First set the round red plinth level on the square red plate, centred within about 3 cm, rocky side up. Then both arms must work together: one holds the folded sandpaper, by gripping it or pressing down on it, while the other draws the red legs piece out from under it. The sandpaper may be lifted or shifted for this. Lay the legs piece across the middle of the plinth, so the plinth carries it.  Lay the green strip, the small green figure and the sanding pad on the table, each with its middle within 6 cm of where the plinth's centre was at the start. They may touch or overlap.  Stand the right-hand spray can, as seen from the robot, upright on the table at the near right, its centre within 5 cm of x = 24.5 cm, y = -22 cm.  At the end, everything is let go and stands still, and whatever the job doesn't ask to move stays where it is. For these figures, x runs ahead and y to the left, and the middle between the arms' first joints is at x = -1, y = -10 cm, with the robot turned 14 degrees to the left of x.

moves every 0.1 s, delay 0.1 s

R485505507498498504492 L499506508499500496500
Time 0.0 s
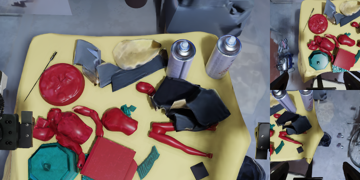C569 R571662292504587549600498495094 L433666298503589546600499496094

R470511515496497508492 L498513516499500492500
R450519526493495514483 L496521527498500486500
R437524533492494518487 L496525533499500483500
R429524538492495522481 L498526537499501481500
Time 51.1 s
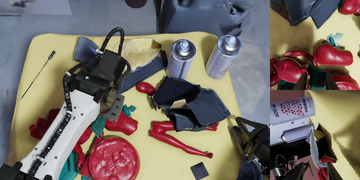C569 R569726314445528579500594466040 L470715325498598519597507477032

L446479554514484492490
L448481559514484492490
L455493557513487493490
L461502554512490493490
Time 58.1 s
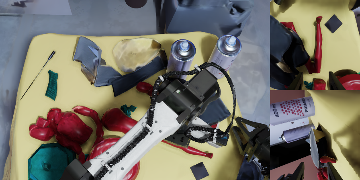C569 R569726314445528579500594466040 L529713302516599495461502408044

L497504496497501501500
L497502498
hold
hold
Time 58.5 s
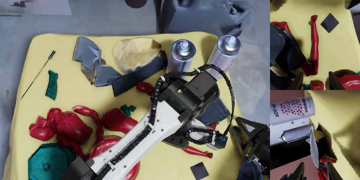C569 R569726314445528579500594466040 L528714301515599492460499409044

hold
hold
hold
hold
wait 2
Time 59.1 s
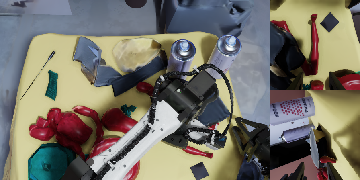C569 R569726314445528579500594466040 L528714301515599492460499408044

hold
L501498501
L501498501
R497502508500498500500 L503513500501501500500
R493505515500496500500 L505528499501502500500
R490506520500495500500 L508543499501504499500
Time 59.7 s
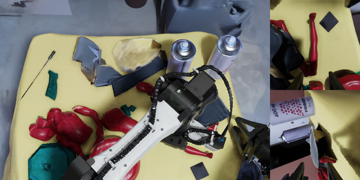C569 R568727315443529577500594465040 L526719300512599489460495409044

R491504521501497499500 L513547502503505497500
R493502520 L517541506505505496500
R495501520 L518535507505504495500
R496501522502503498500 L519530506504503496500
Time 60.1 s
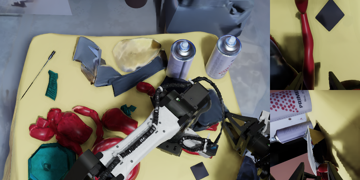C569 R562730320438529573501593464040 L526732300513599490458496409044

R498500523503503498500 L517529503503503497500
R502498519503504498500 L515522501503503498500
R506496515503504497500 L512516499502503498500
R507495512503504497500 L510509499502502498500
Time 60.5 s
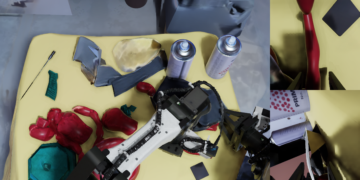C569 R561731322438529573500593463040 L528737300514599491457497410044

R507495511503504497500 L509507499
R507495511503504498470 L508507499501502499485
R506495510503503498470 L509505499501502499485
R505496509503502498481 L507505499501502500485
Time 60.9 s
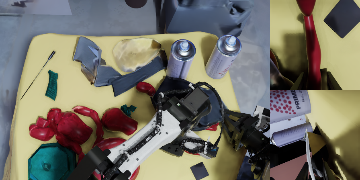C569 R562730324440529575501594465011 L529738300515599492457499410030

R503499505501502498495 L505504499500501500492
R501501502500501499492 L503502500500501500489
R500505499498501500494 L502501501500500500491
R500506497497501501500 L502501501500500500485
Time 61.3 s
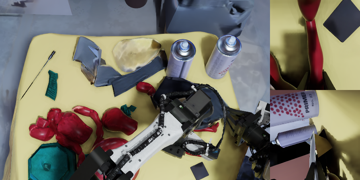C569 R562728326441526576503595469004 L530738299515599492456499410023

R499507497497501501500 L502501501500500500486
R499507497497501501500 L502501501500500500486
R500507497497501501497
R499507497497500501497
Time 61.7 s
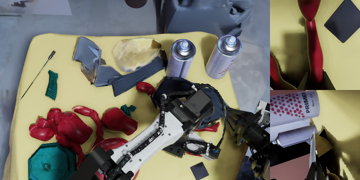C569 R562728326441526576502595469003 L530738300515599491456499410023

R499506497497500501497
R499506497497500501497
R499506497497500501497
R499506497497500501497
R499506497
R499506497
R500505497
R500504498
R500504498
R500504498
R500504498
R500504498
R500504498
R500504498
R500504498
R500504498
R500504498
R500493497501500503497
R500482496505500506497
R500472496507500508497 L499494500
R500464496510500510497 L499487500
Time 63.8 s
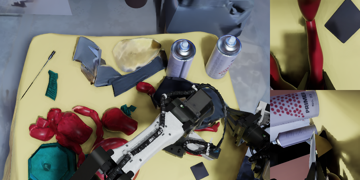C569 R562728325441525577500595469003 L530738300515599491456499410023

R500466498510499507497 L499484499
R500467499510498505497 L499481497
R499469501511496503497 L497479494
R499469502512496501497 L496478492
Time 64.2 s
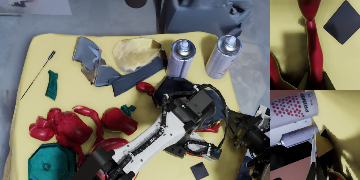C569 R562727324442523578492594466003 L531738299514599491455498411023

R499469502513495500497 L492477481
R500469502513495499497 L488475471
R500470502513495498497 L485466465
R501472503513496497497 L487458465
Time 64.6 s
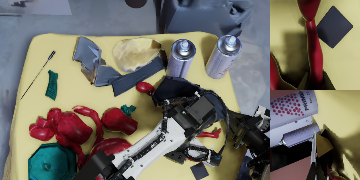C569 R562726323440521577489594466003 L529738290512599489453496412023

R502474504513498496497 L490439479502497498490
R502477505512499495498 L489423489503497497490
R502492505506500493498 L482425495503490498490
R502509504500500491498 L477431497503484498490
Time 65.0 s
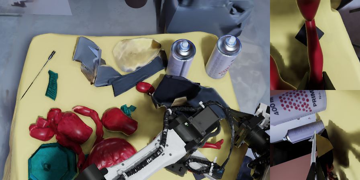C569 R562722324439516577491596473003 L530727287513599490454498411023

R502524504495500490498 L467446495501469499490
R502535504490501490498 L463458496501457500490
R502530504491502492498 L456471498501448501490
R502525503492502494498 L455477504502443501490
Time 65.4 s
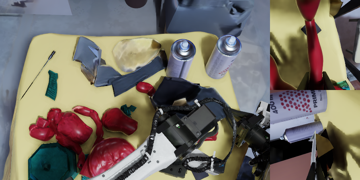C569 R562725324439522576499596471003 L523719284514599493482495402023

R502521502494502496532 L457480509504441499490
R501517503495502496532 L459479512506440498490
R501515504495502497521 L460479513508439498490
R502515504495503497500 L461479513508439498490
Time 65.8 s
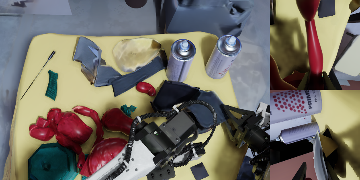C569 R563727324440525576501595469033 L510719283511599499541495409023

R510509492495502498500 L461480512508439498490
R518503479496501499500 L459482512508439499490
R520488474498498496500 L458482511508440499490
R520469474502495492500 L458483511509441499490
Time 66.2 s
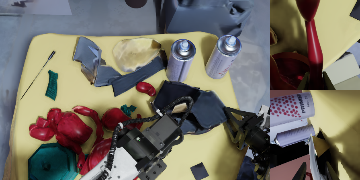C569 R567729321443531576502593464033 L502719284507600505578497437023

R508452482506489486500 L467482510509456499490
R499445490507486483500 L477482509508471499490
R494449495506485482500 L484482509508483499490
R492456495503485482500 L486482507508489499490
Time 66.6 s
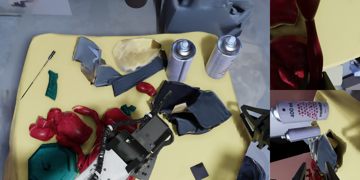C569 R572711321444535575525594475033 L497719285504600508594499465023

R491467500503484478508 L486482507508492499490
R491474504503484474508 L486482507507494499490
R489480508506481467516 L488484506507496499490
R490486510507480463513 L492488504505498499490
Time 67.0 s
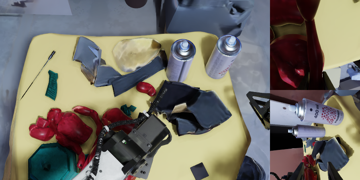C569 R572698326443544569552585488046 L495716287504599513596500471023

R493492515508479460519 L496494500
R496500519507479459513 L498499499
R497504522507480458519
R499504524507480457513
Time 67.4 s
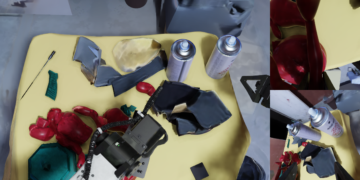C569 R570691335453561564585550515074 L493715287504599515596500471023

R500501526508480456519
R502500528509480456513
R502505528507484465510
R502510527503489474500
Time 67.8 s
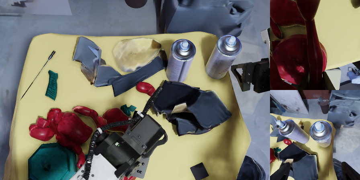C569 R569687344466569564593514535091 L493715287504599515596501471023

R503513518500494485500
R503512509498498492500
R502509501498499496500
R500505501
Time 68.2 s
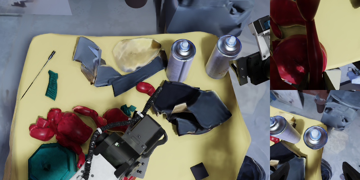C569 R570690348472573563592501540092 L493715287504599515596500471023

R499504501
R498504501
R498504501
R498503501
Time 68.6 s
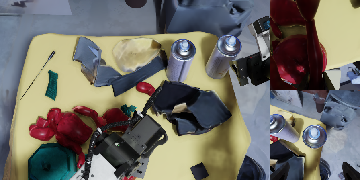C569 R570690348473573562592500540092 L493715287504599515596500471023

R499502501
hold
hold
hold
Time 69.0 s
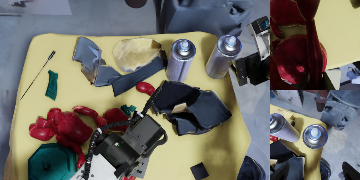C569 R570691348472574562592501540092 L493715287504599515596500471023

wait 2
L501510500
L501519500
L501523500
L503521502
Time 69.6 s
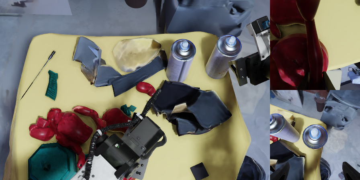C569 R570691348472574562592501540092 L492719286503599514596501471023

L505513505
L505508505
L504506504
L503506502
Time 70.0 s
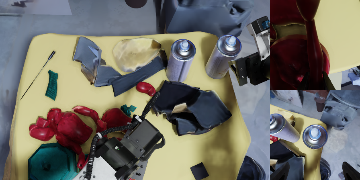C569 R570691348472574562592501540092 L493721286505599516596500471023

L502506501499500501521
L501506500498500501521
L500506500498500501516
L501504500
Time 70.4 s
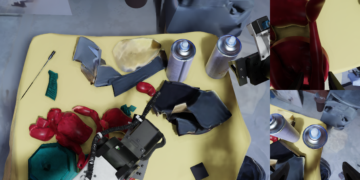C569 R570691348472574562592501540092 L493722287504599516596500471042

hold
hold
hold
hold
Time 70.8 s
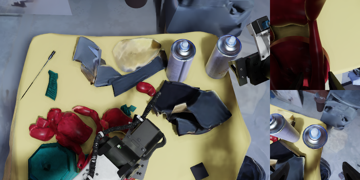C569 R570691348472574562592501540092 L493722286504599515596500471043

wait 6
L500484500
L500470499
L499455500
L495447498
L491457513499500502506
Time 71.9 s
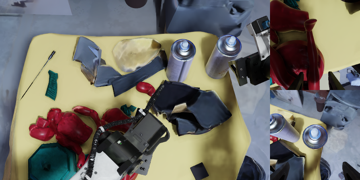C569 R570691348472574562592501540092 L497709291508598518596498471044

L488468529499500503506
L487487546498500504509
L488502553497501505506
L491507556497503504509
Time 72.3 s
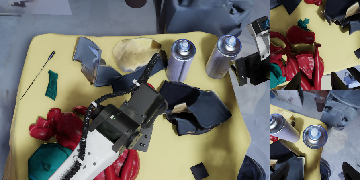C569 R570691348472574562592501540092 L495703306507598521597499474054

L494505557499504502506
L496510550497504502507
L496519541494504502500
L496535523487503504500
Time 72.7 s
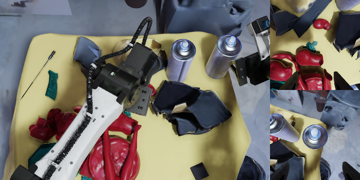C569 R570691348472574562592501540092 L494706327506597522596500474063

L496547509481503506500
L496546497479503506500
L496540490481502505500
L495522486486501503500
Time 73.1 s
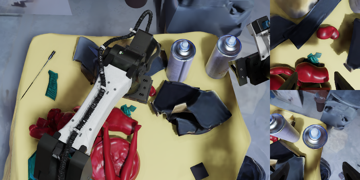C569 R570691348472574562592501540092 L494722333501600507596500472063

L495507487491501502500
L496499490494501501500
L497498492496501501500
L497501491495500502500
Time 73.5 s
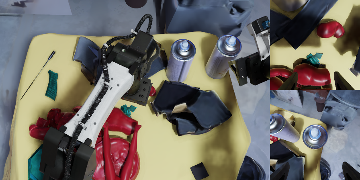C569 R570691348472574562592501540092 L494723332501600503596500471063

L496503490495500502500
L497503492496500501500
L498503494497500501500
L498503496
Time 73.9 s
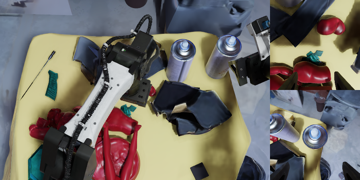C569 R570691348472574562592501540092 L493723330500600500596500471063

L499503497
L499502498
L499502499
hold
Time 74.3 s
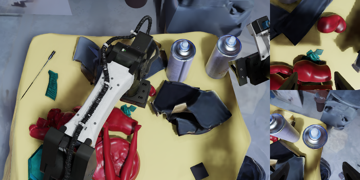C569 R570691348472574562592501540092 L493723330499600499596500471063

hold
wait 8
L500510500498500501500
L499520500495500501500
L499528499493500502500
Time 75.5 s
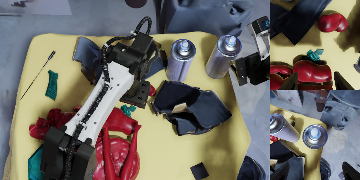C569 R570691348472574562592501540092 L493726329499600497596500471063

L499529499493500501500
L500520500496500500500
L502511502
L503506503
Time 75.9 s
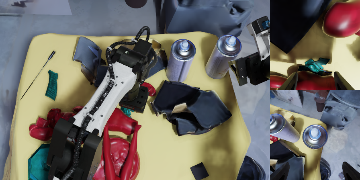C569 R570691348472574562592501540092 L491735328496599488596501471063

L503507504
L504507505503500498500
L504506506503500498500
L504507506503500498500
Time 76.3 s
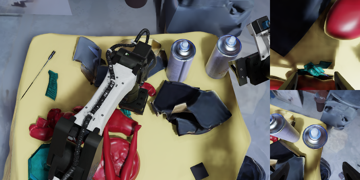C569 R570691348472574562592501540092 L491738327495599488596501471063

L504506506503500498500
L504508506503500498500
L504508506503500498500
L504507506503500499500
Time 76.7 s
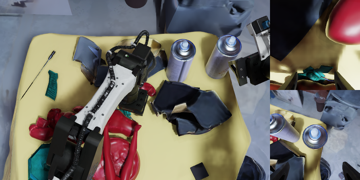C569 R570691348472574562592501540092 L491739327496599487596500472063

L504507506503500499500
L504507506503500499500
L504507506503500499500
L504507506503500499490
L504507506503500499490
